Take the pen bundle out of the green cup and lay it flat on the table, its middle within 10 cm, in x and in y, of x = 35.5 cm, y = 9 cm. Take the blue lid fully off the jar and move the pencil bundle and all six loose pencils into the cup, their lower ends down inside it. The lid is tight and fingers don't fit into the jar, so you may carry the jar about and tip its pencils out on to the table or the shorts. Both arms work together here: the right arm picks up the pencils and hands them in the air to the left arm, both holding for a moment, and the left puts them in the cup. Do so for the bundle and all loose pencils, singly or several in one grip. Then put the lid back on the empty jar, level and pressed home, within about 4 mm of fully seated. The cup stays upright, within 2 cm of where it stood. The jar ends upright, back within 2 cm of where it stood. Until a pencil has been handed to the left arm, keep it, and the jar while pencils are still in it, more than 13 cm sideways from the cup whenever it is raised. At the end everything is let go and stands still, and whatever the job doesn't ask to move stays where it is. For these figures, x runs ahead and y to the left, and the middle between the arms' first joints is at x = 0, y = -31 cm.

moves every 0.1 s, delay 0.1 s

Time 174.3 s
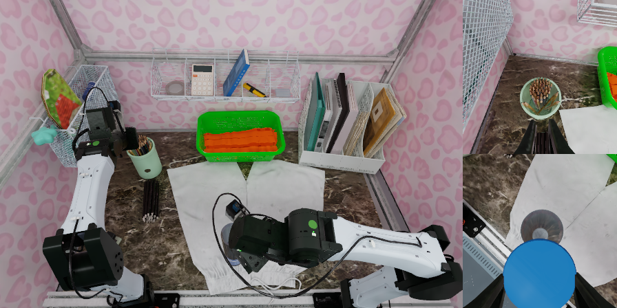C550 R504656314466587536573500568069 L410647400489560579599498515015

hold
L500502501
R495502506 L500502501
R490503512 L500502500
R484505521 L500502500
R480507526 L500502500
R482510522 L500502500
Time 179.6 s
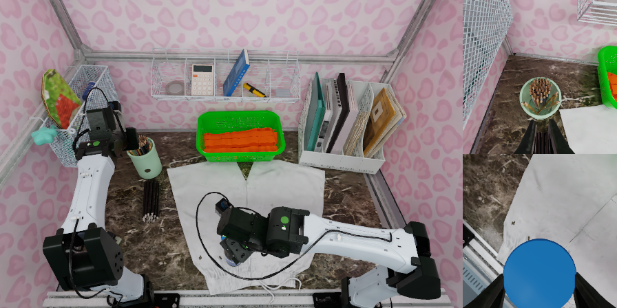C550 R497670322466587535573500569069 L410647400489560579599498515015

R547557476484498467490
R548556476484498468490
R548556476485498468490
R548556476484498468490
R547557476484498467490
R547557476484498467490
R547556476484498467490
R548556476485498468490
R547556476485498468490
R547556476484498468490
R547557476484498467490
R547556476484498467490
R547556476485498468490
R547556476485498468490
R547556476484498468490
R547556476484498468490
R547556476484498467490
R547556476484498468490
R547556476485498468490
R547556476485498468490
R547556476484498468490
R547556476484498467490
R547556476484498467490
R547556476485498468490
R548556476484498468490
R547556476484498468490
R547556476484498467490
R547557476484498467490
R547556476485498468490
R547556476485498468490
R547556476484498468490
R547556476484498467490
R547556476484498467490
R547556476484498468490
R548556476484498468490
R547556476485498468490
R547556476484498468490
R547557476484498467490
R547556476484498467490
R547556476485498468490
R548556476485498468490
R548556476485498468490
R547557476484498467490
R547557476484498467490
R547557476484498467490
R548556476484498468490
R548556476484498468490
R547556476484498468490
R547557476484498467490
R547557476484498467490
R548556476484498468490
R548556476484498468490
R547556476485498468490
R547557476484498467490
R547557476484498467490
R547556476484498468490
R547556476484498468490
R547556476484498468490
R548556476484498468490
R548556476484498468490
R547556476484498467490
R547557476484498467490
R547556476484498467490
R548556476484498468490
R548556475484498468490
R548556476484498467490
R547557476484498467490
R547556476484498467490
R532541483490499479490
R517526491495500490490
R509517495498500495490
R501508499500501499490
R500501500
R500495499499500497490
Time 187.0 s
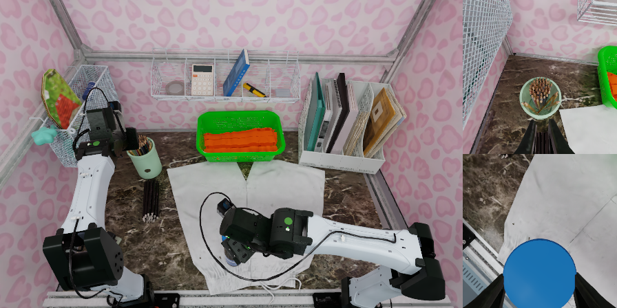C550 R498670322464586536573502569069 L410647400489560579599498515015

R502483500
R503471502500501499490
R519470511500504500490
R536477520500506499490
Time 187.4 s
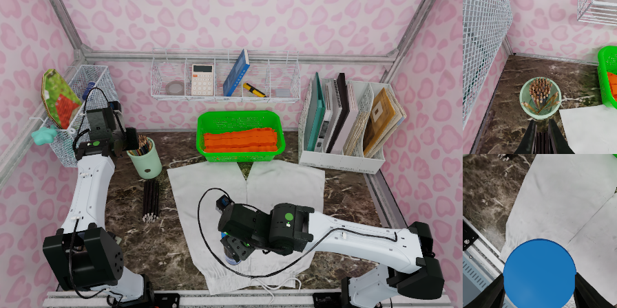C550 R497663323464586536573502568069 L410647400489560579599498515015

R554488527500508498490
R561491528500508498490
R562495526500507498490
R558497526499506498490
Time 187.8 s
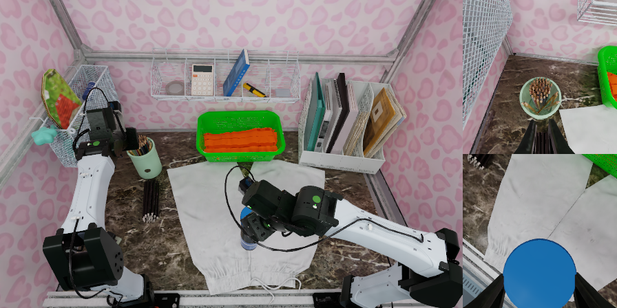C550 R516660335470586541581501558069 L410647400489560579599498515015

R555500526499505499490
R554500526499505499490
R553500525499504499490
R551498525500503500490
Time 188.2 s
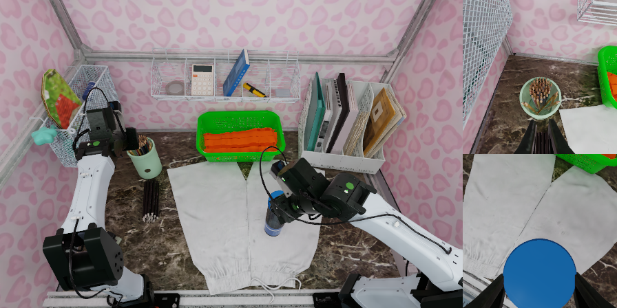C550 R536660346476587544588501547069 L410647400489560579599498515015

R551499525500502500490
R550499524500502500490
R548498526500501500490
R545497527500501501490
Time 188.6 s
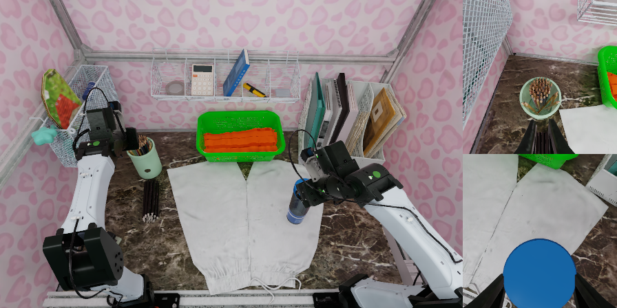C550 R557661356483587546593500536069 L410647400489560579599498515015

R544497529501501501490
R544495532501501501490
R543492534503501502490
R542491536503501502490
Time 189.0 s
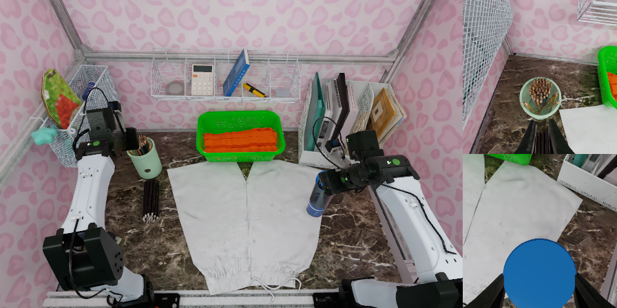C550 R575662365488588545596500526069 L410647400489560579599498515015

R539492536504500502490
R537493537504500501490
R533494537504500501490
R530493538504500501490
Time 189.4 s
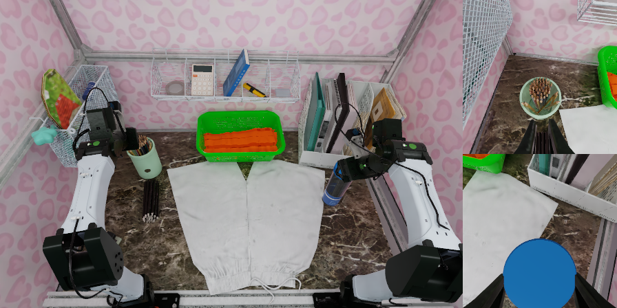C550 R591662376491588546598500520069 L410647400489560579599498515015

R526494539503499502490
R523496539503498502490
R519498539503498502490
R516500538502497502490
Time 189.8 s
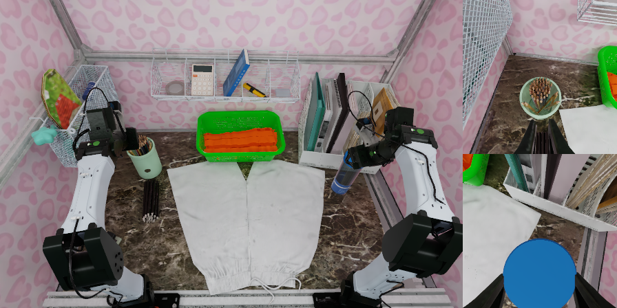C550 R601663387492588547598500518069 L410647400489560579599498515015

R513502536502497502490
R511504532502497502490
R505508519501498502490
R500509511501498502490
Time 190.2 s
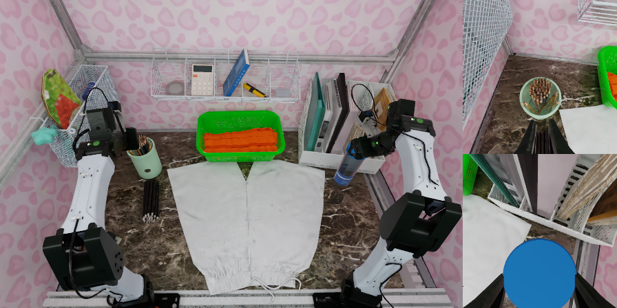C550 R606666397491588547598500519069 L410647400489560579599498515015

R497505507502498502490
R497504505502498502490
R496501504
R497499504
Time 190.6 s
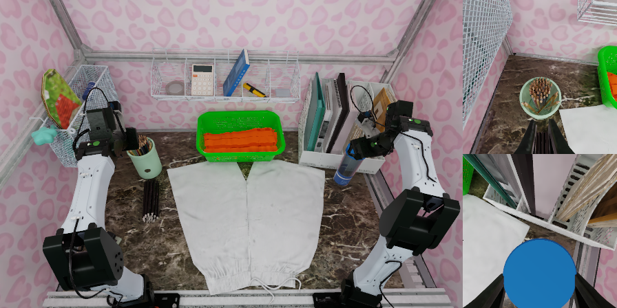C550 R606667398491588547598499520069 L410647400489560579599498515015

R497498504
R496498503
R496498503
R496498503
R496498503
R496498503
R496498503
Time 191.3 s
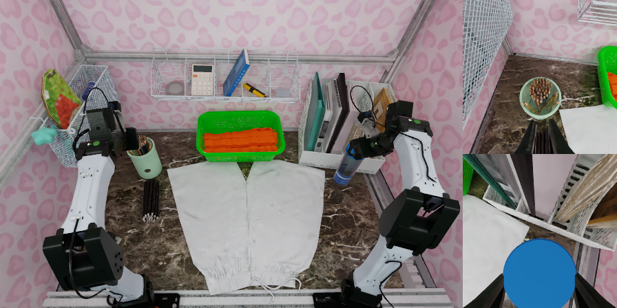C550 R606667398491587548598500520069 L410647400489560579599498515015

R497499502
R498499502
R499499502
hold
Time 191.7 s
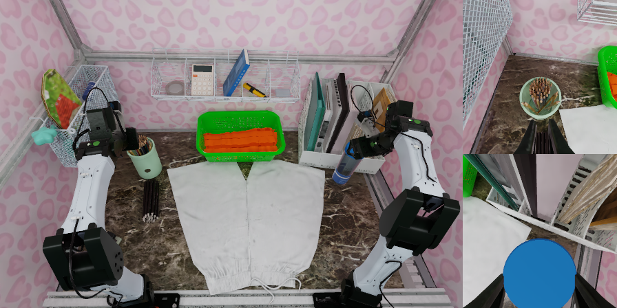C550 R605667398489587548598501521069 L410647400489560579599498515015

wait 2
R500503501
R500506501
R500510501
R500514500
R500512500
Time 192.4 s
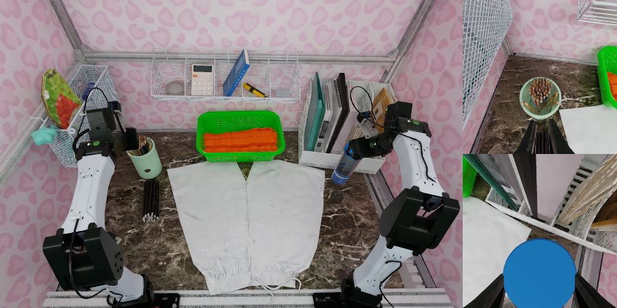C550 R605670399489587548598501521069 L410647400489560579599498515015

R500509500
R500504501
hold
R500502498
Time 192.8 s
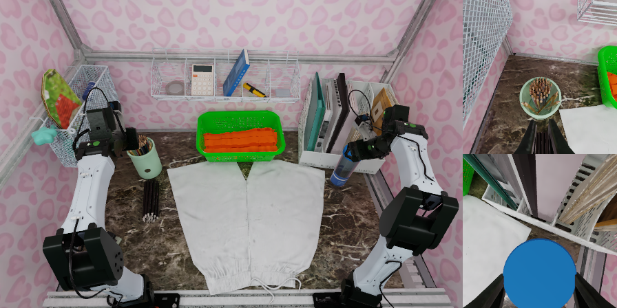C550 R605671399488587549598501521069 L410647400489560579599498515015

R499501497
R499501497
R499501496
R500501496
R500502496
R499501496
R499501496
R499501496
R500501496
R499501496
R500501496
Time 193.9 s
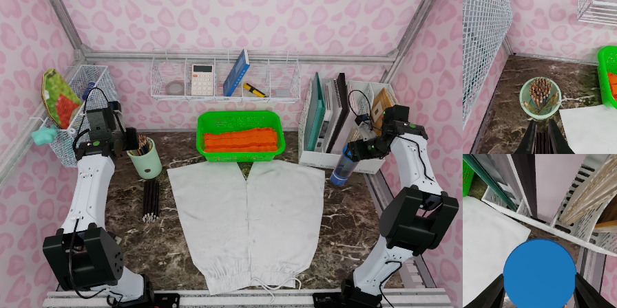C550 R605672400488586549598501521069 L410647400489560579599498515015

R500501497
R500501497
R500501497
R500501497
R500501497
R500501497
R500501497
R500501497
R500501497
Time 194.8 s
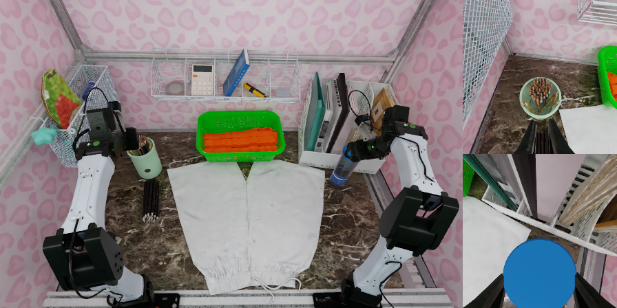C550 R605672399489586549598501521069 L410647400489560579599498515015

R500501497
R500501498
R500501498499501500524
R500501498499501500524
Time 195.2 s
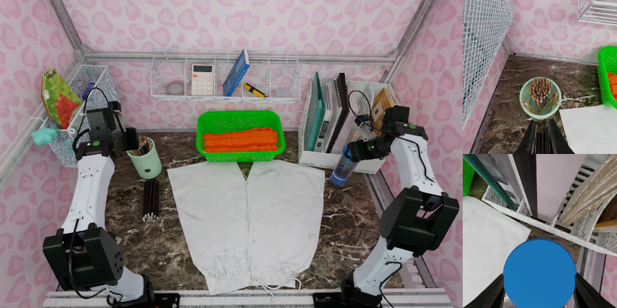C550 R605672399489586549598501521071 L410647400489560579599498515015

R500501498499501500521
hold
R501498500
R501498500
R500498500
R500498500
R500491500
R500484500
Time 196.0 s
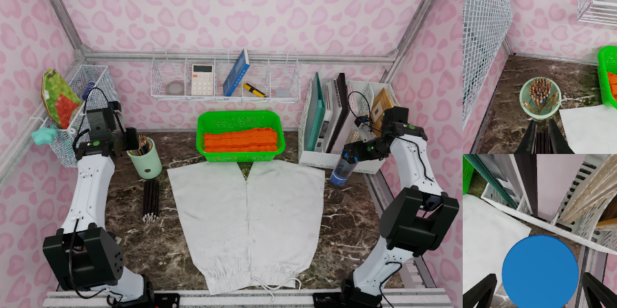C550 R605673399488587548598501521092 L410647400489560579599498515015

R501468497
R502456494
R504458487502500500500
R505469479
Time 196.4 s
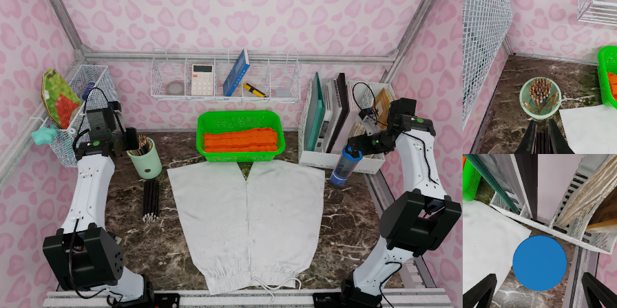C550 R606659398490585553598499521092 L410647400489560579599498515015

R503483478498500502500
R500482482
R497484490502498502500
R496486496503498501500
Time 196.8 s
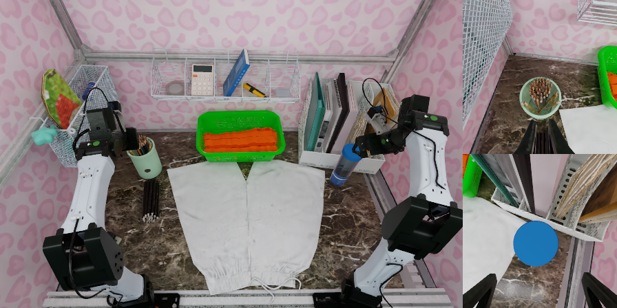C550 R608657392490586549598501519092 L410647400489560579599498515015

R496489499503498501500
R497491500502498501500
R497491500502498501500
R497491501503498501500
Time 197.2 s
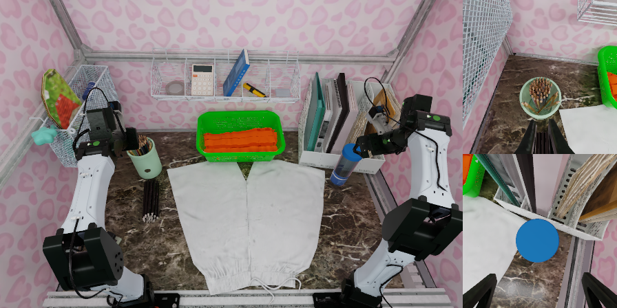C550 R607656392489586549598501519092 L410647400489560579599498515015

R498492501503498501500
R498492501503498500500
R498492501
R498492502
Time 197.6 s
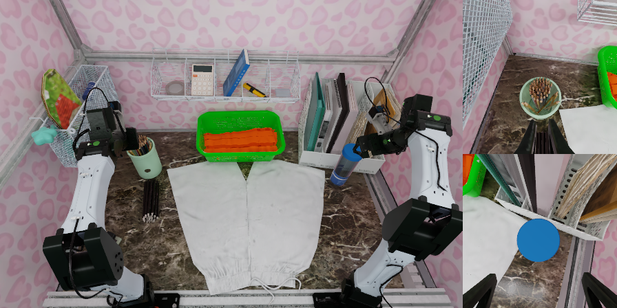C550 R607656392489586550598501520092 L410647400489560579599498515015

R498492501
R498492501
R498492501
R498492501
R498492501
R498492502
R499494502
R499495502
R499497501
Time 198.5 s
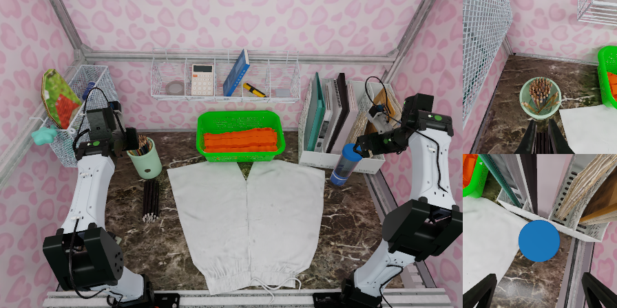C550 R607655392489585551598501521092 L410647400489560579599498515015

R500497501
R500497501
R500497501
R500497501
R500497501
R500497501
R500498501
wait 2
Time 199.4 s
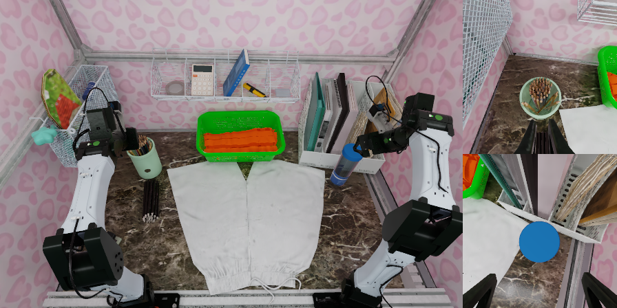C550 R607654392488585551598501521092 L410647400489560579599498515015

hold
hold
hold
hold
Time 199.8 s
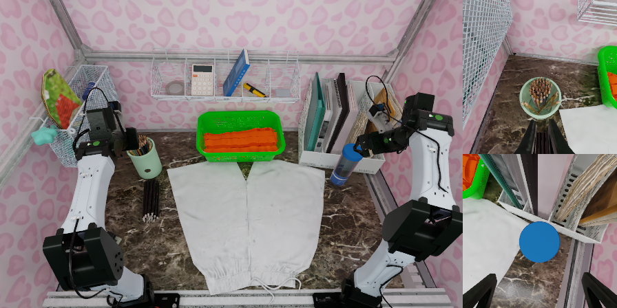C550 R607654392488585551598501521092 L410647400489560579599498515015

hold
hold
hold
hold
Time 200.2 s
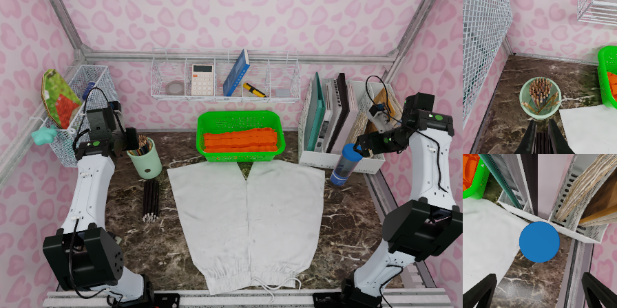C550 R607654392488585551598500521092 L410647400489560579599498515015

hold
hold
hold
hold
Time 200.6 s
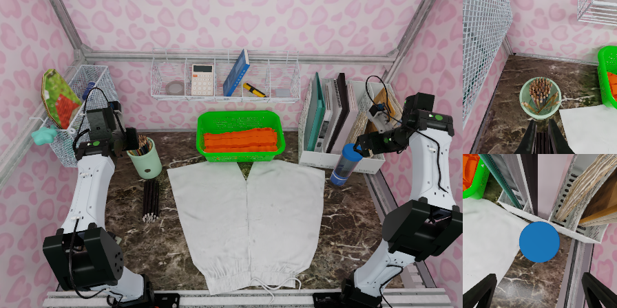C550 R607654392488585551598500521092 L410647400489560579599498515015

done
